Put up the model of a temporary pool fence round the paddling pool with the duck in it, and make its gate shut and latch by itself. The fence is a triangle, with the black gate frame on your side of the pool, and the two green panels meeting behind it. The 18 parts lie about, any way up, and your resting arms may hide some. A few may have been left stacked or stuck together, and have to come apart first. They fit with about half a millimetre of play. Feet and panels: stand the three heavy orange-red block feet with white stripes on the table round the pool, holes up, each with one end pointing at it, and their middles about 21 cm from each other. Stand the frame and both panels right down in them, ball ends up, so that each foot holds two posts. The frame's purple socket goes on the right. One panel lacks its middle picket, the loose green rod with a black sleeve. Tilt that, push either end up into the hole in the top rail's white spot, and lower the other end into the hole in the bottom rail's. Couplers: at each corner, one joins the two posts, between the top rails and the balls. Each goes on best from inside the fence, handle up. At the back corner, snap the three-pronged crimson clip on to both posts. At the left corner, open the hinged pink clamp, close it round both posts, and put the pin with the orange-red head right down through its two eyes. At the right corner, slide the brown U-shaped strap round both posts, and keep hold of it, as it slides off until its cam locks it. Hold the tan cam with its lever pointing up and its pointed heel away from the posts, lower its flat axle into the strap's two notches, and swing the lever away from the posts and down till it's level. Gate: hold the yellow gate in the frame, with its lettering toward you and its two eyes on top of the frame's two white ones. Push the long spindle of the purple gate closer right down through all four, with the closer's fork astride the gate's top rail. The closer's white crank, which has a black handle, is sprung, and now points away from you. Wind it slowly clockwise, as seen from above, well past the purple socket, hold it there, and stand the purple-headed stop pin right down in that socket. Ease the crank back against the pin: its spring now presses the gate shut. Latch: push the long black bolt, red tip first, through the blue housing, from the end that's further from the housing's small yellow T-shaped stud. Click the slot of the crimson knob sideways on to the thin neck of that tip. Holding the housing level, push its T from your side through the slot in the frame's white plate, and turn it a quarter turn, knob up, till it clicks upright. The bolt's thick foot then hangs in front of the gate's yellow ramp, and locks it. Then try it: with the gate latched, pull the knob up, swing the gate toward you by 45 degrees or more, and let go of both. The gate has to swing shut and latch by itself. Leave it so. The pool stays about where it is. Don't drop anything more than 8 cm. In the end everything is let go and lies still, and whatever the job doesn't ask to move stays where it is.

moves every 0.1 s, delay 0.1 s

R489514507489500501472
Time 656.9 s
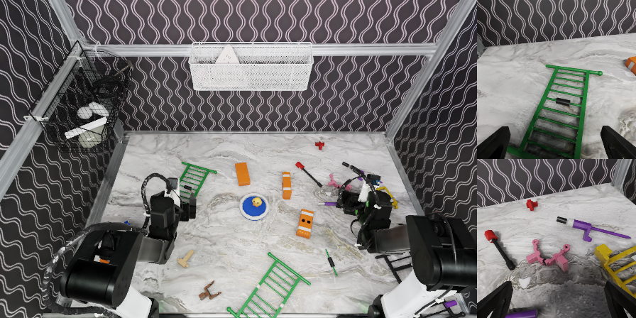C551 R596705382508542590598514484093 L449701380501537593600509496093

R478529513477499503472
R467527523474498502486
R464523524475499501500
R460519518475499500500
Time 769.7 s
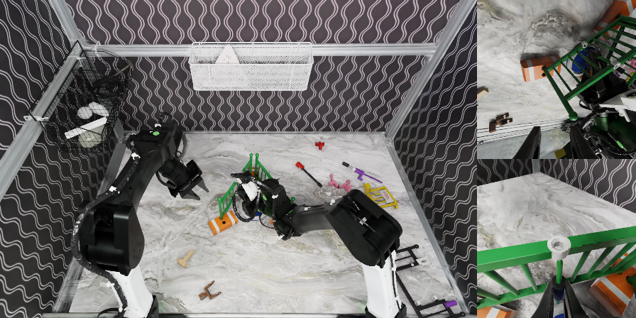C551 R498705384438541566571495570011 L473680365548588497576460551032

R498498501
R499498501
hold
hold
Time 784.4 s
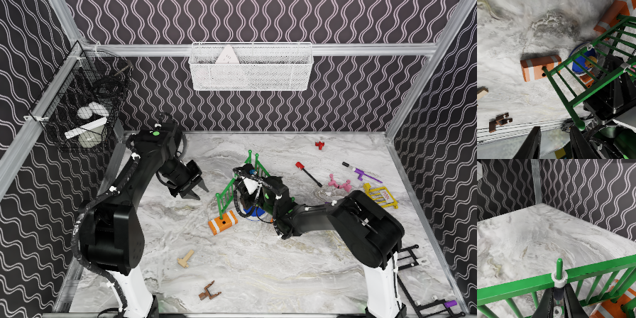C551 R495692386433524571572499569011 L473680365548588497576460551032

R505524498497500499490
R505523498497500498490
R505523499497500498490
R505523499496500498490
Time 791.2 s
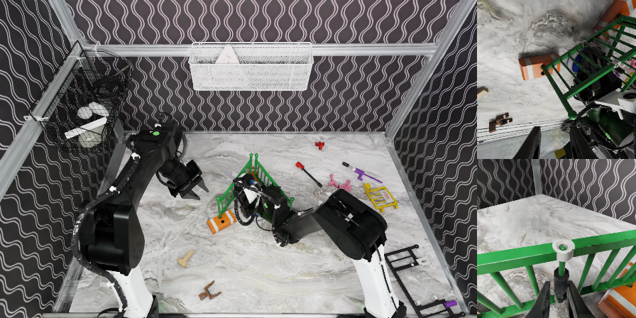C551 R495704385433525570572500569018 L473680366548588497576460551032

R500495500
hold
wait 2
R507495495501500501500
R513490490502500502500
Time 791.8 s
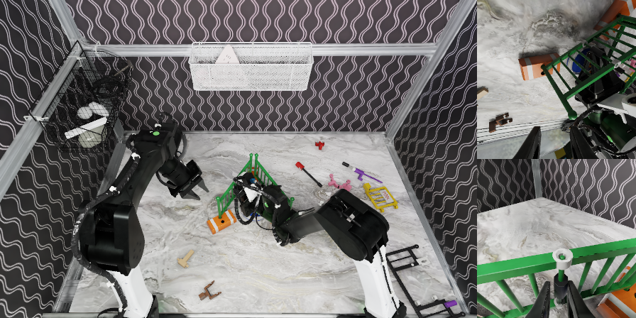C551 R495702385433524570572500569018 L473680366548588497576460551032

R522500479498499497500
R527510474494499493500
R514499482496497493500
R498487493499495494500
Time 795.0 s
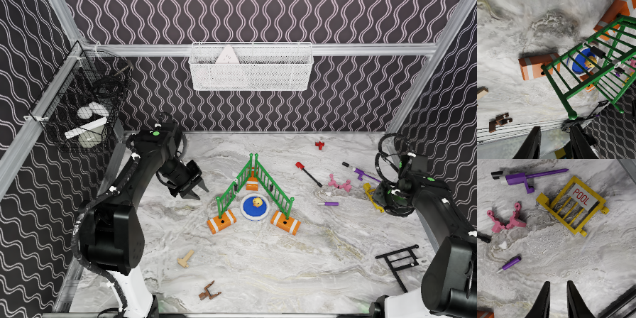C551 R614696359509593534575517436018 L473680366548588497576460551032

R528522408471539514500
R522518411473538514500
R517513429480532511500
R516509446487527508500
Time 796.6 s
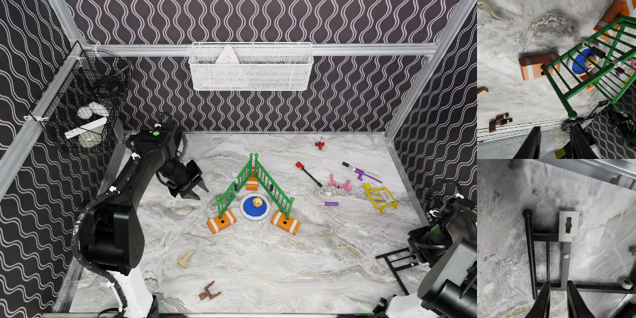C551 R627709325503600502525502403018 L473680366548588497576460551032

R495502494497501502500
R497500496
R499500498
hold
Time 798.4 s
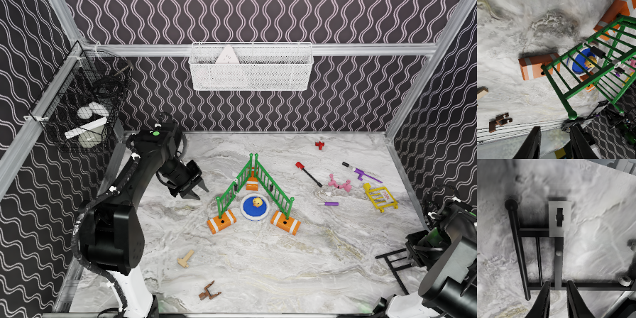C551 R625713323501600499524498403018 L473680366548588497576460551032

R505515504502500499500
R504516504
R504516504
R504512505
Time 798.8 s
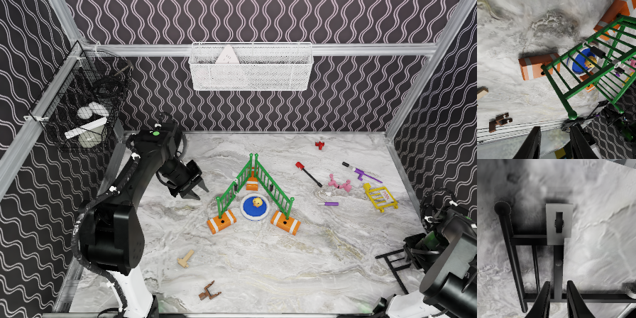C551 R626716323501600499524499403018 L473680366548588497576460551032

R503511504
R501511502500500501500
R499512499
R499513498498500502500
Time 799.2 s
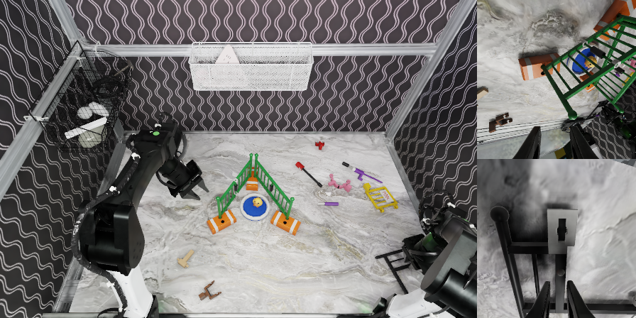C551 R626719323502600500524499403018 L473680366548588497576460551032

R499510499
R500508500
R501505501
R501505501
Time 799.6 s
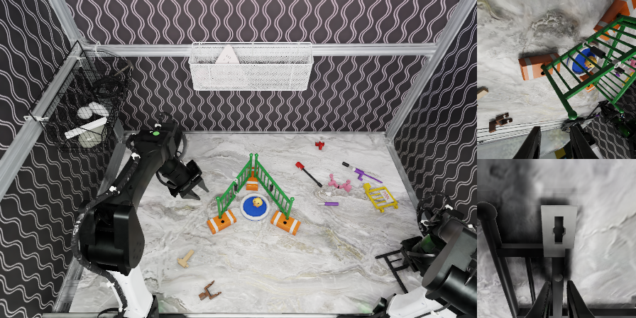C551 R626720323501600499524499403018 L473680366548588497576460551032

R500504501
R500504500
R500503500
R500502501
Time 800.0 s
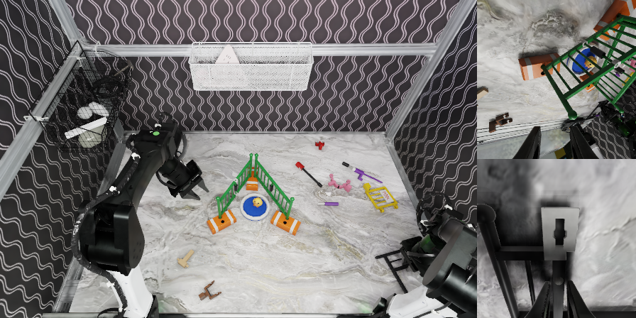C551 R626721323501600498524498403018 L473680366548588497576460551032

hold
hold
hold
R500500500500500500482
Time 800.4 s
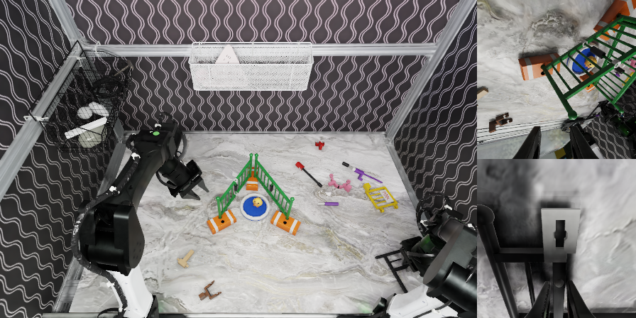C551 R626721323500600498524498403018 L473680366548588497576460551032

R500500500500500500482
R500500500500500501491
R500500500500500501491
R500500500500500500491
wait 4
L499500517519512498528
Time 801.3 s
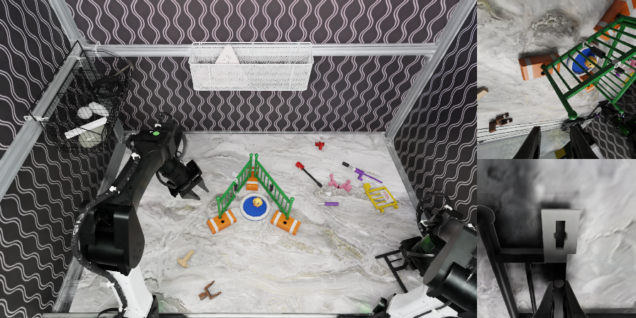C551 R626721323501600499524499403009 L473680366548588497576460551032

L498501534537523497528
L493501539550531498514
L490495539556534500500
L490489537561536502500
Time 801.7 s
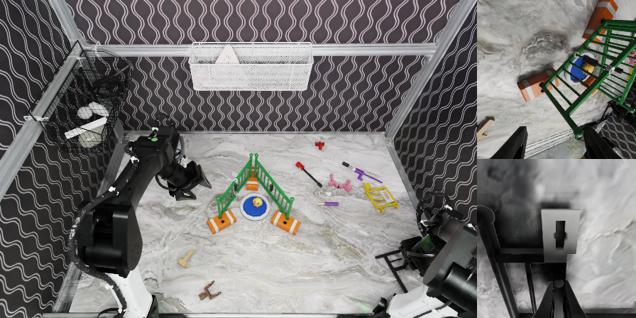C551 R626721323501600499524499403009 L471684371550586509582449526059

L493486536564538503500
L495499525563538504500
L497509515562538505500
L502512504566540506500
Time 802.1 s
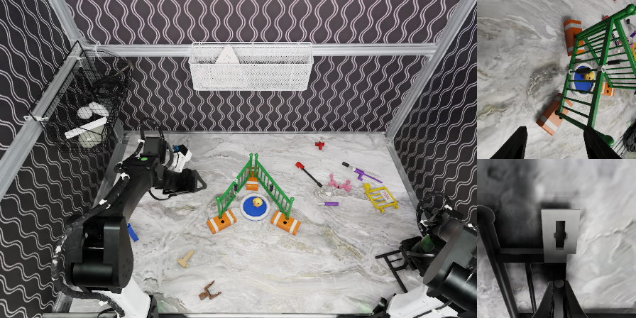C551 R626721323501600499524499403010 L467690374558574533581452467059

L506506501573542507500
L505508488569537508500
L503511477562531508500
L504515470546521507500
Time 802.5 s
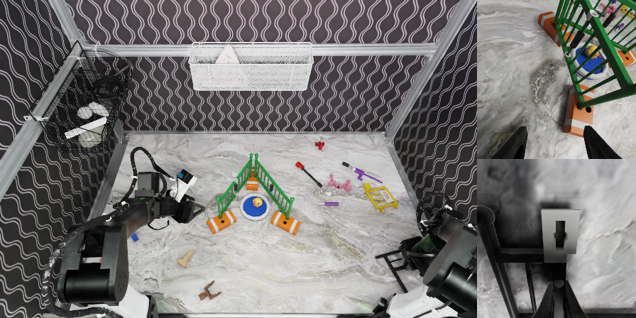C551 R626721323501600499524499403010 L467704364569558544564481425059

L505517470533514506500
L512509486523510504500
L518503498516508501500
L519499507511507500500
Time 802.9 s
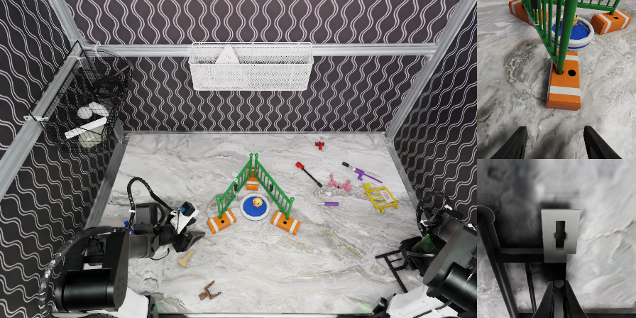C551 R626721323501600499524499403010 L468713353571553546557495418059

L517503503506506500500
L510502501504503500500
L505499502504502500500
L503498502504501500500
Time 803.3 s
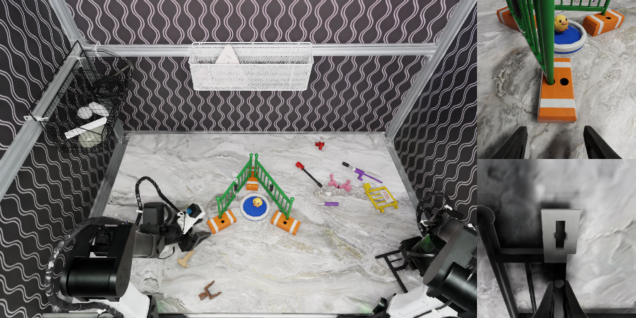C551 R626721323501600499524499403010 L472714354574551544552499415059

L502498501503501500500
L502498501
L502499501
L502499500
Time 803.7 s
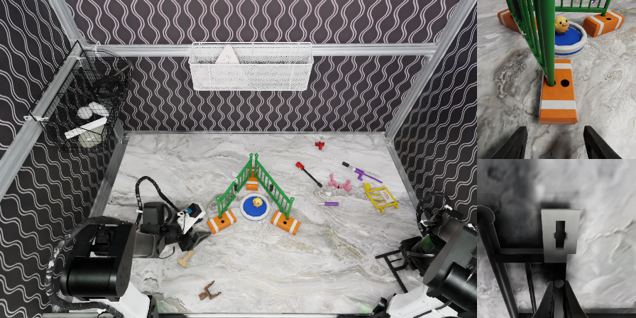C551 R626721323501600499524499403010 L472714354574551545552500415059

hold
hold
hold
hold
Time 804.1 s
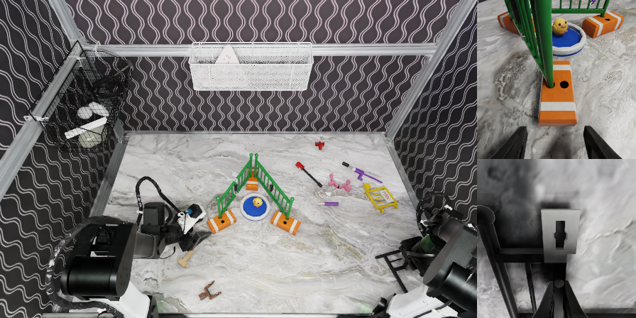C551 R626721323501600499524499403010 L473714354574550545551501414059

hold
hold
L505503503501499500500
L510505507
L511506508502498500500
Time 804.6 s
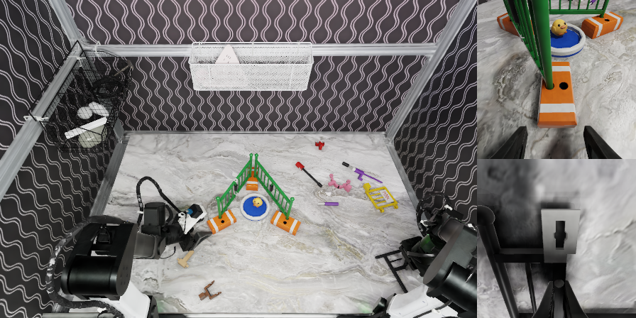C551 R626721323501600499524499403010 L474714354575550545551501414059

L507504511502497500500
L505501513503497500500
L505501513503497500500
L504500512502497500500
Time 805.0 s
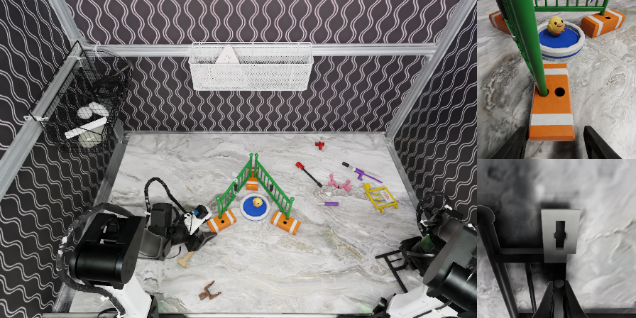C551 R626721323501600499524499403010 L477717355575550544551501414059

L504500511502498500500
L504500510
L505501510501499500500
L505501510
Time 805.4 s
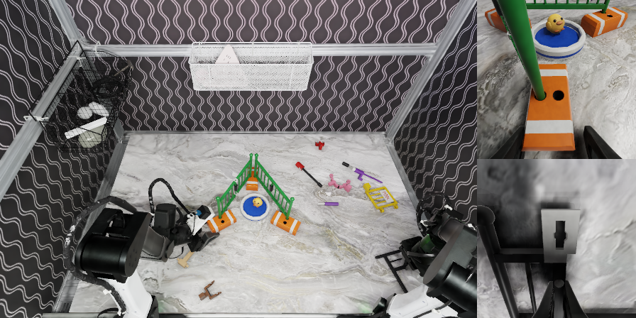C551 R626721323501600499524499403010 L479719355575550544551501414059

L503499510
L501498509
L500497508
L500497508
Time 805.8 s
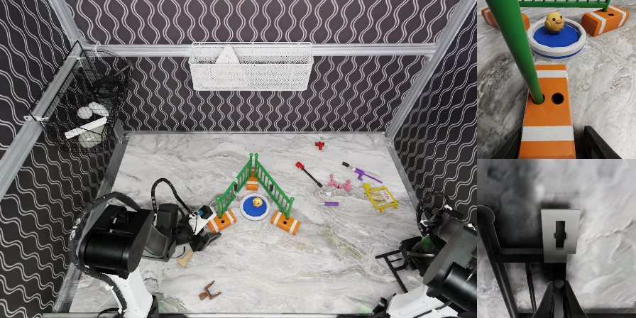C551 R626721323501600499524499403010 L480719356575550544551500414059

L500497507
L500498504
hold
hold
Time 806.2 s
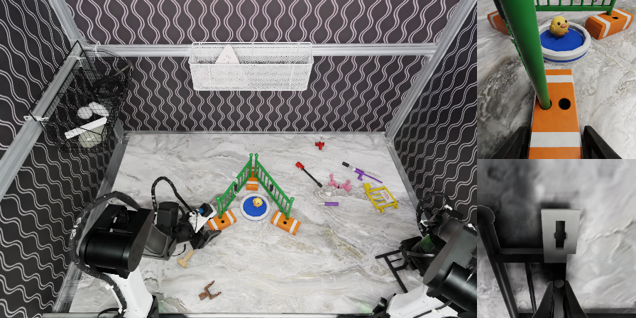C551 R626721323501600499524499403010 L480719358574549546552502414059

hold
L500500500500500501474
L500500500500500500474
L500500500500500500487
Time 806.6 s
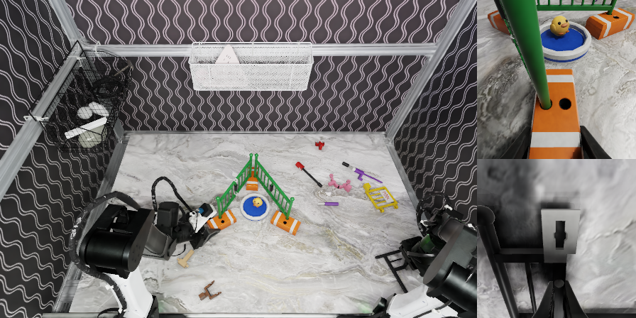C551 R626721323501600499524499403010 L480719358574549546552502414045

L500500499499500500491
L500500500500500500491
L500500500500500500490
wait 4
L500498500
L500496500
L502496499
L504496498500501500490
L505496497
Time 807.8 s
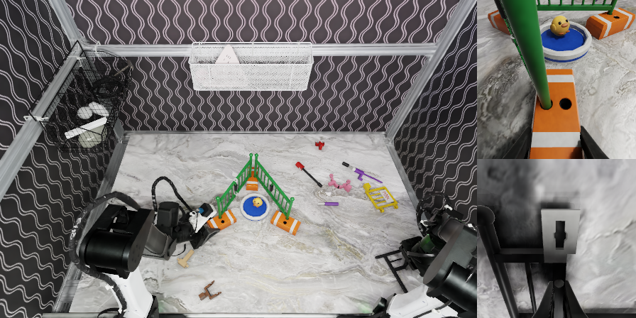C551 R626721323501600499524499403010 L480719358574550546552502415044

L505496497501502500490
L505498497
L504501496500502499490
L504500496
L504500496
L505500496
L505500496
L504500496
L504500496
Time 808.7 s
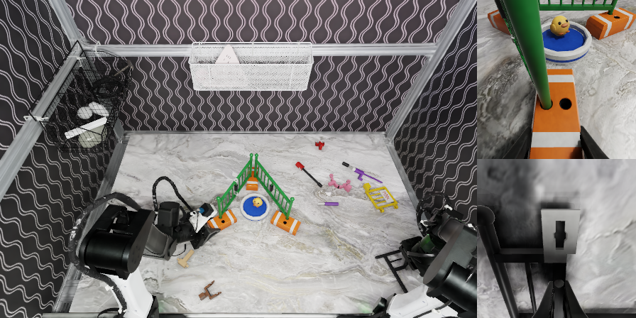C551 R626721323501600499524499403010 L480719358574550546552502415044

L504500496
L503500497
L502500497
L501500498
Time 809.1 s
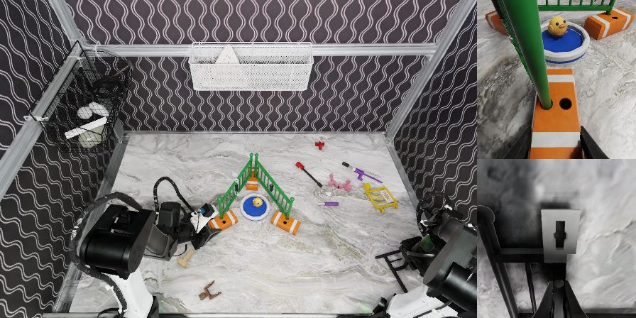C551 R626721323501600499524499403010 L481719357574550546552502414044

L501500498
L501500498
L501500498
L501500498
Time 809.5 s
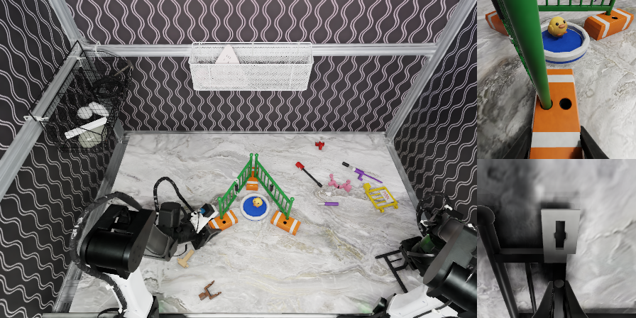C551 R626721323501600499524499403010 L481719357574549546552502414044

L501500498
L501500498
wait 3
L500500499500501500521
L500500500500500500521
L499500501500499501514
L495502504500497502500
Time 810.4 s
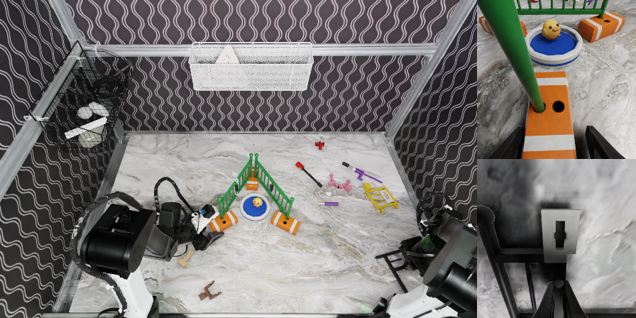C551 R626721323501600499524498403010 L483718356577548543548500413063

L494502505501496502500
L493502506501496502500
L493502506501496503500
L493502506500496503500
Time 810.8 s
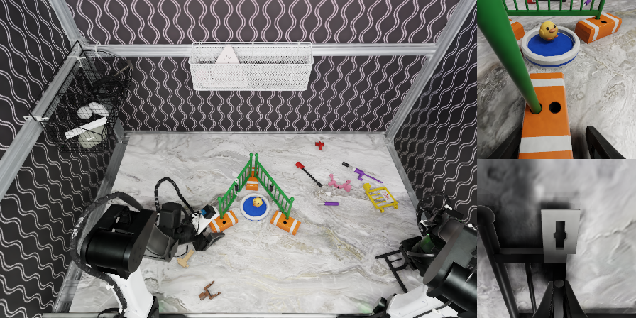C551 R626721323501600499524498403010 L483718356577548542548500412063

L494502506500496502500
L495502505500497502500
L497501504
L497501503
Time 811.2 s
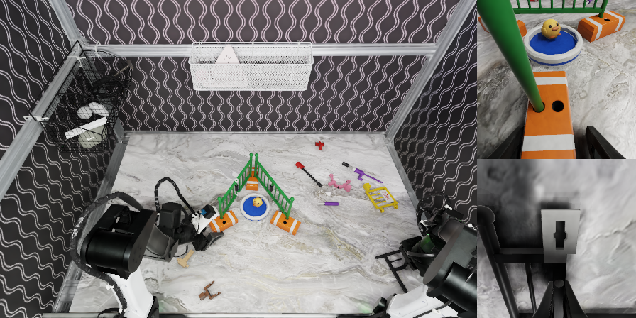C551 R626721323501600499524498403010 L482719356575549544550501413063

L498500502
L499500502
L499499502
L500499502
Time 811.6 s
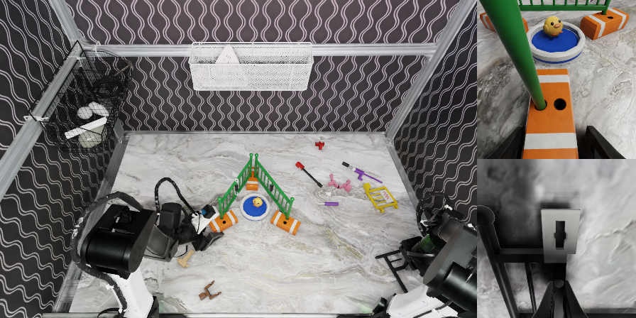C551 R626721323501600499524498403010 L482719356575549544550501414063

L500499502
L500499502
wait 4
R492491492496500504491 L498500493496500501500
R485482484493500507491 L496501487491500501500
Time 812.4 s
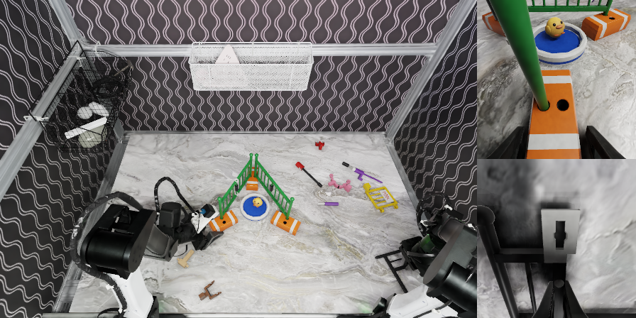C551 R626721323501600499524498403010 L482719357575550544551501414063

R490471491496497505491 L494493487492500501500
R500463503502495500491 L495484490496501500500
R497463519508483497491 L495480492497501500500
R488467528510473496491 L496481492497500500500
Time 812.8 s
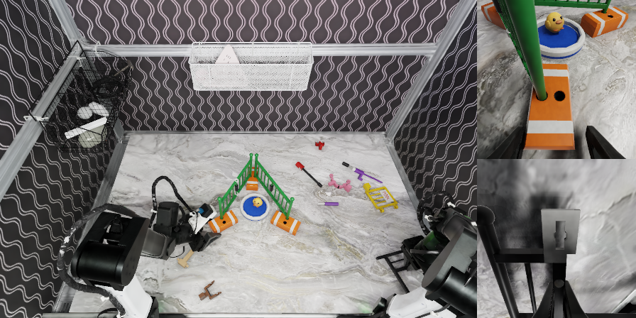C551 R624715321498600495526496404010 L479717355573553543552498415063

R469472533510460498491 L487487496493493503500
R457474536511452498491 L479493500489486506500
R449472536513447498491 L461488518489476507500
R446470535515445497491 L446481534490467507500
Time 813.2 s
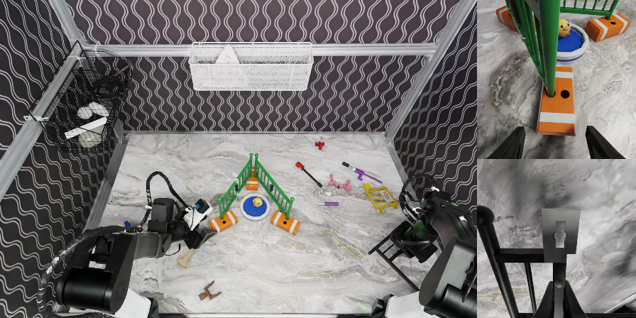C551 R615709331500600503561502421010 L475712356568557546558496419063

R442469530515444497491 L445472539496468504500
R439468526516443498491 L452466537501473502500
R437468519516443498491 L471477520500484500500
R435468514517443499491 L486488508499491500500
